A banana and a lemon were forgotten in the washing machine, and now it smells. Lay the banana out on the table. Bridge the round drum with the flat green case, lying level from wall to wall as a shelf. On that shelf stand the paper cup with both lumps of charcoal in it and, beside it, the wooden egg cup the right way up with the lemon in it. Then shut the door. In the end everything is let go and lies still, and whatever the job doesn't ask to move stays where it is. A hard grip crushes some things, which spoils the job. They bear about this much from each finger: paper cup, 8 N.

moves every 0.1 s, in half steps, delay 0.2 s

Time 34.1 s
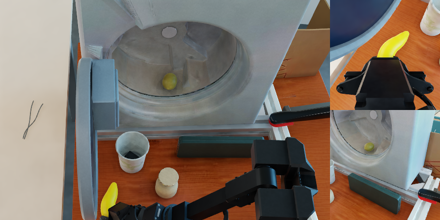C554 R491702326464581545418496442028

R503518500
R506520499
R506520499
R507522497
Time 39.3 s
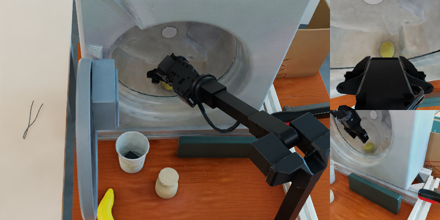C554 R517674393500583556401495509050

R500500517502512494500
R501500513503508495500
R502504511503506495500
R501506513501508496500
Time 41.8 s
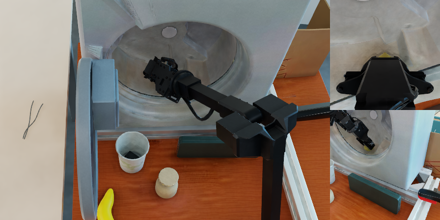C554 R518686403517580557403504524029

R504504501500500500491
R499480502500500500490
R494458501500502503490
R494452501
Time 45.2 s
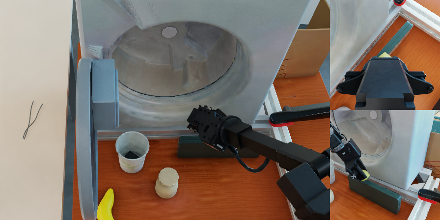C554 R544687364535588533434498575028

R537548465496520502490
R530548472496518502490
R526544474494514501490
R520536480494510498490
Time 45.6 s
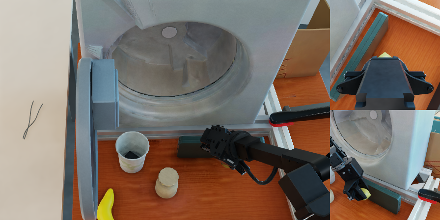C554 R551694357537589526448496585028

R515532486496506499490
R510532490
R509530491
R506524492497502500490
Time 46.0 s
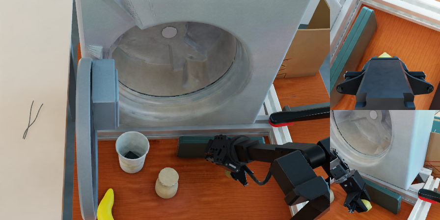C554 R554701355538590522454498589028

R506518492
R505518493
R502520494
R502522494
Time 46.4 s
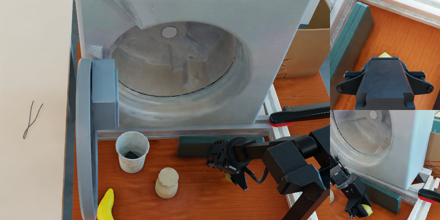C554 R555704354538590522455498589028

R502520494
R501514496496498499518
R502508494496500499518
R502506494497500500513
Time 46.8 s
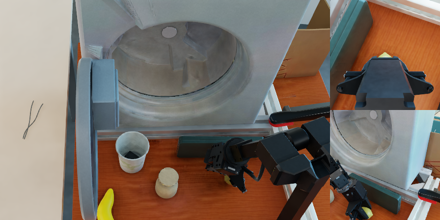C554 R555707354538590521455498589030

R502506497
R502506497
R501506496
R500504497
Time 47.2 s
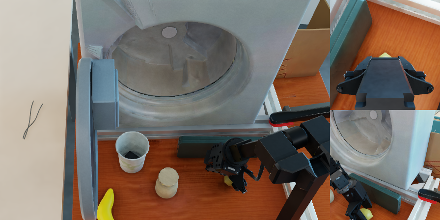C554 R555707354539590521455498590045

R502502497
hold
hold
hold
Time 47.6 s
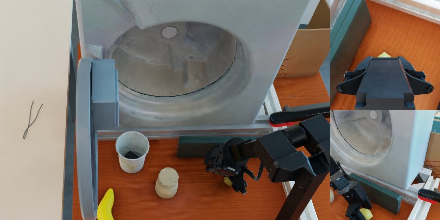C554 R555708354538590520456499590045

hold
R493476503502500501500
R485450507505500503500
R483434507507502505500
R485432507505504503500
R483444517503512512500
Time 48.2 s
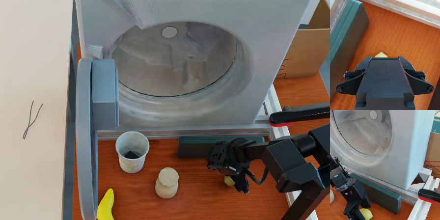C554 R555703352538591518456501590045

R484456526500522520500
R483464530497526525490
R484468533493528527490
R483474537495528528494
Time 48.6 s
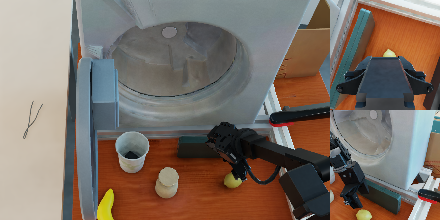C554 R552694355531594514464498593043

R484478540495528528500
R488488538493524524500
R492494536495520521500
R493498527496516517500
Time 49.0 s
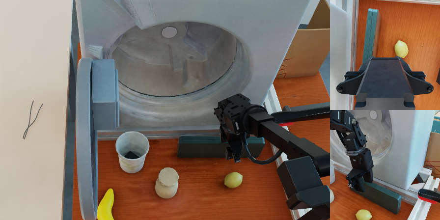C554 R548689363513599506483496598036

R497500522497510510500
R497504518497506508500
R496504517498506506500
R496502517498504506500
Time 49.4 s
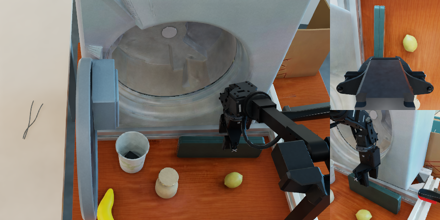C554 R548689368504600503493497600036

R496502517500504507500
R497504515500506507500
R497502510
R498500506
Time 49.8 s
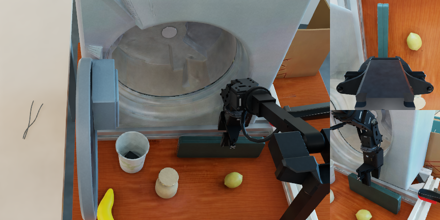C554 R547690370500600501496499600036

R498496506
R497496505
R497496505
R497496505
hold
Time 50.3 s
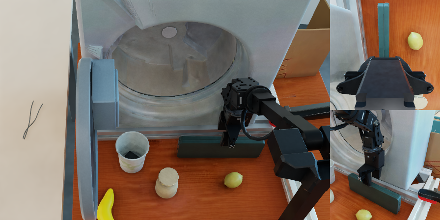C554 R547691371499600500497500600036

hold
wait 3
R502520494498500499500
R504536491497498498500
R504540491
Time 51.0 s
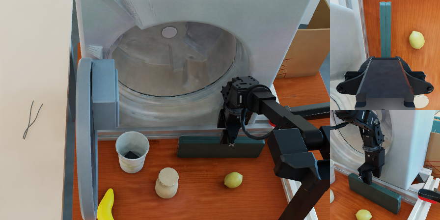C554 R547691372499600502498498600036

R502536494
R502532494
R503532495
R503520495498500499473
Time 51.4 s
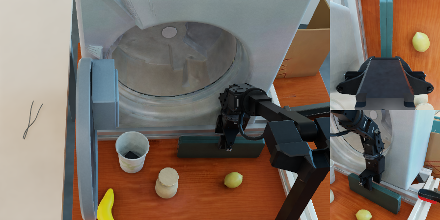C554 R547697372499600501497499600036

R502508494498500499473
R502502497500500500485
R502502497500500500492
R502502497500500497491
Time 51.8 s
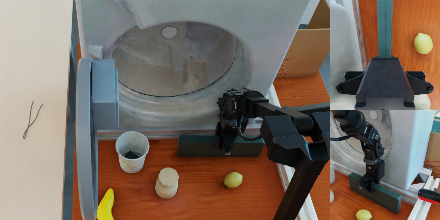C554 R547700371499600501497499600018

R502502497501500498491
R500484500507500500490
R500466503514498500490
R500454503519500501490
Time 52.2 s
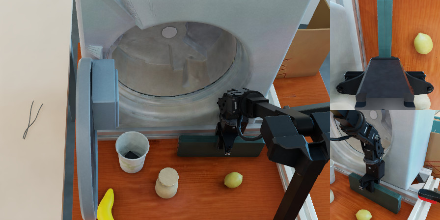C554 R547700371499600501497499600018

R499442512523500502490
R499446512522500501490
R500454507519500501490
R499470502512500501490
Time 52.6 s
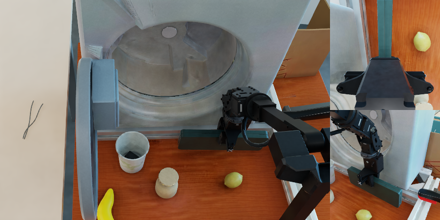C554 R547692372497599511497489599018

R499486502
R499494502
R500494500
R499494502
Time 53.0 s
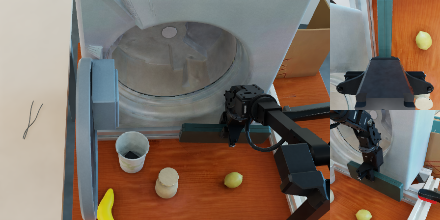C554 R547688372497598517497483598018

R499494502
R499496502
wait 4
R488492496507496505490
R475486490513494509490
R468478487521492512490
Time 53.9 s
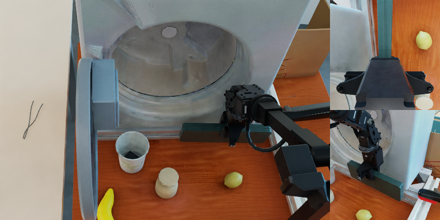C554 R547688372497598518498482598018

R460472484524490515490
R458466483529488518490
R458464483532488520490
R460464481532490520490
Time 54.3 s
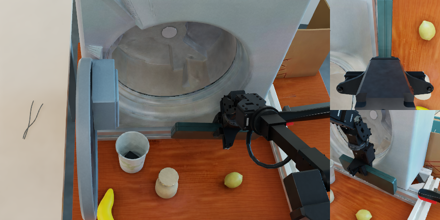C554 R542683369488594532495467594018

R460464481533490519490
R460464484533488519490
R462464488532488518490
R465464494532490518490
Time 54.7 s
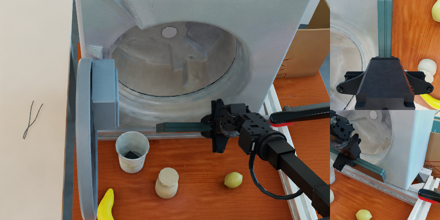C554 R534675366474582551495446584018

R464464499534492517490
R467474511534494514490
R469482522532496510490
R475484539533504506490
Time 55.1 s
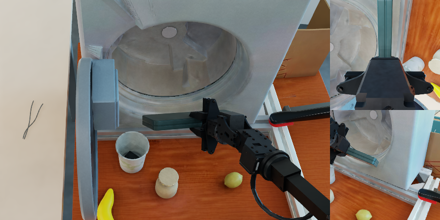C554 R527668365462563567497426568018

R475486549535506503490
R478496551533512499490
R482502553531516498490
R483506554531518495490
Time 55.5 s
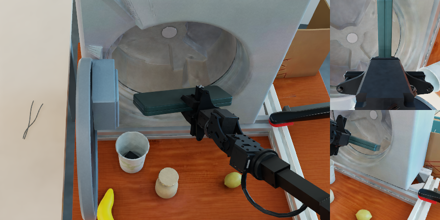C554 R523664373462542582502411546018

R484508553529520494490
R481512550527520493490
R481518550526522491490
R488514531515514493490
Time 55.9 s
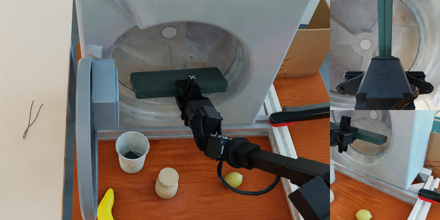C554 R520664383475522594504403524018

R485516524512510494490
R486514527515512496490
R487520528513512495490
R491516516508508496490
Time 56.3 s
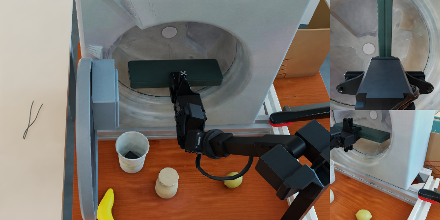C554 R518666390486510598502401511018

R493512513505506496490
R493510513506506499490
R495510514506506499490
R495514514504506498490
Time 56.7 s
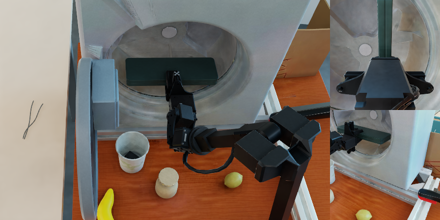C554 R517669393491505599500400505018

R496512512506506499490
R496510512506506499490
R496510509
R497506505
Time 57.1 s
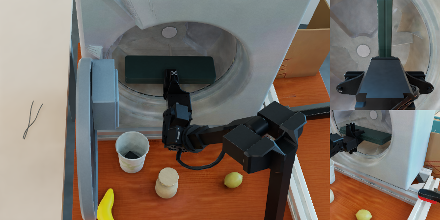C554 R516671395494502600499400502018

hold
hold
hold
hold
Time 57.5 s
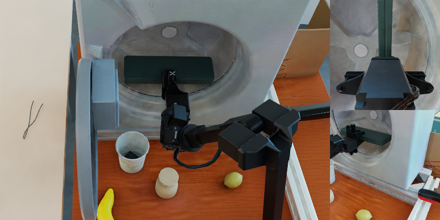C554 R515672396495502600499400502018

hold
hold
hold
hold
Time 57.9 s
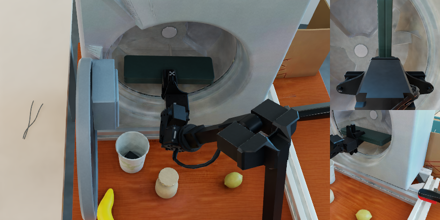C554 R515672396495501600499400501018

R501504508502500501490
R504506515
R503508517
R501506516503498500490
R503504512
R506508509
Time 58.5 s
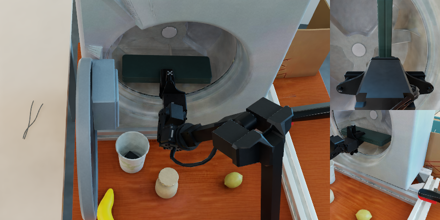C554 R514673398495500600500400500018

R504510505
R500512503
R503508502
hold
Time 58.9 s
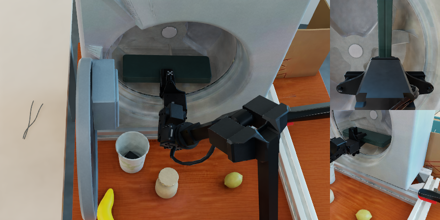C554 R515675399495500600500400500018

R502500501500498500518
R502502501498498499518
R502502501498500499513
R503502500
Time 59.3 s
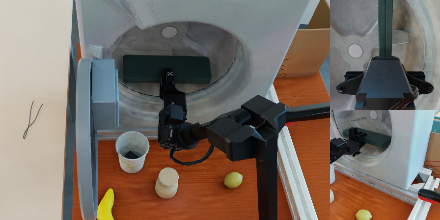C554 R514675399494499600500400499028

hold
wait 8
R500500473
R498500447499498502500
R500500434498498496500
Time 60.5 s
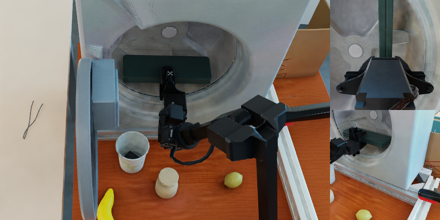C554 R515675399495499600500400499035

R496498430500498493500
R495500428500498483500
R494504427498498472500
R493502448500496480500
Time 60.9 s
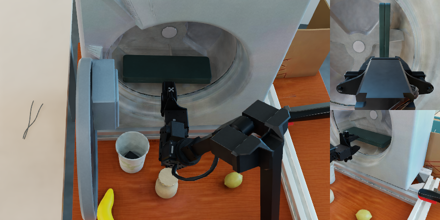C554 R515676387495500600496400500035

R493504448501496478521
R495506435500498468521
R490510424498494462512
R490508429500494463500
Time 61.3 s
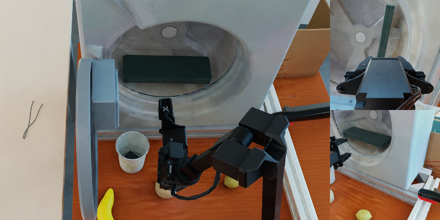C554 R514678376495503600478403501049

R495508435498494464500
R494506437498494464500
R497506439500494463500
R497508439500494463500
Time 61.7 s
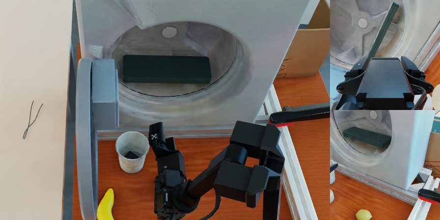C554 R513680362493507600452412503056

R499512440500494463500
R500514441501492461500
R504516446499492460500
R504516449501492461500
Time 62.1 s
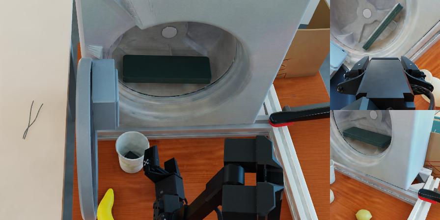C554 R512682350492510599431427502056

R505522455500494463500
R505526459498494462500
R508534469498494462500
R507540476498494462500
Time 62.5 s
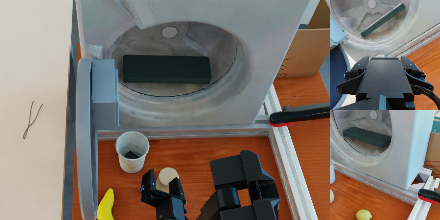C554 R513686340492514599414448500056

R510546485496496460500
R511546491497496463500
R508532496499498477500
R506526502498498482500
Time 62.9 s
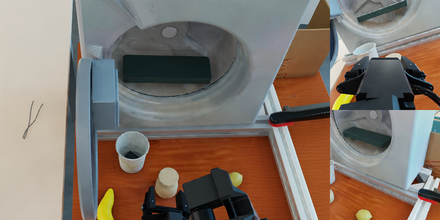C554 R516693337493518598404473498056

R507528505498498482500
R508530506498498482500
R502522504499498484500
R503518507498500489500
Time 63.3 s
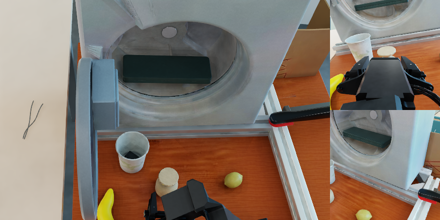C554 R518699337495519598401486497056

R501516506499498492500
R503516507498498489500
R503516507497500490500
R504516508499500492500
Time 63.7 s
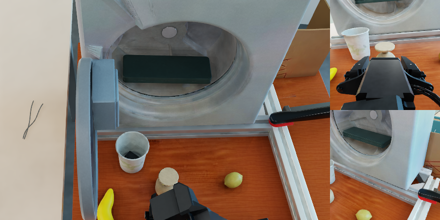C554 R518702338495520598400494496056

R501514506499498494500
R500508503
R497504500
R498504499
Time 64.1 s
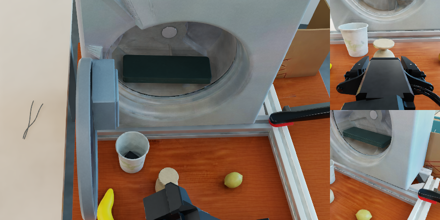C554 R519704339496520598400499496056

hold
hold
hold
hold
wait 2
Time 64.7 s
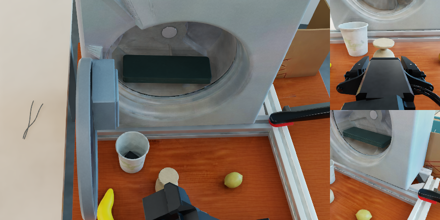C554 R519704339496521598400499496056

hold
R499502519
R497506535
R504508540
R503506534
R500506532
R501506533
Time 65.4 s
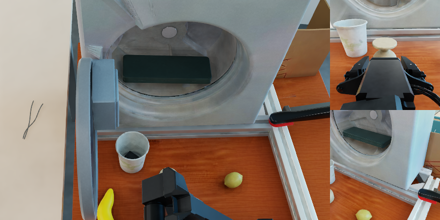C554 R519706345495523597400499495056

R503502520504502501481
R503498507504502501481
R502496501503500500489
R500496500502500501489
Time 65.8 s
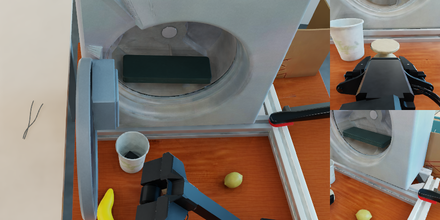C554 R519708350496522597400499496049

R499496502502500501489
R504476501503502500490
R510458500501504498490
R503450500
R507450500
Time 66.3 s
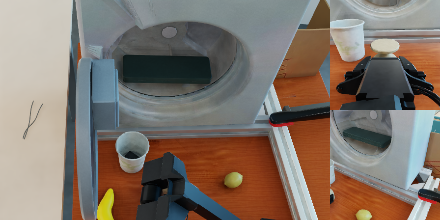C554 R518706350496521598400499496049

R504470501
R504488501
R506498499
R506498499
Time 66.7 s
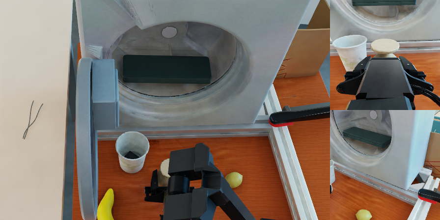C554 R518699350496520598400498496049

R506498499
R506498499
hold
hold
hold
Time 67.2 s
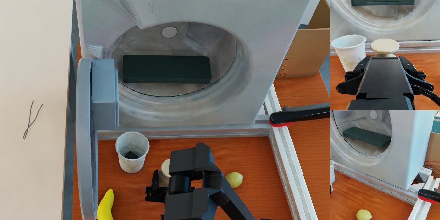C554 R519698350497521598400499497049

hold
R498496503500498507490
R498494506498498516490
R499490509497500525490
R498486513496502529490
R498482516497500535490
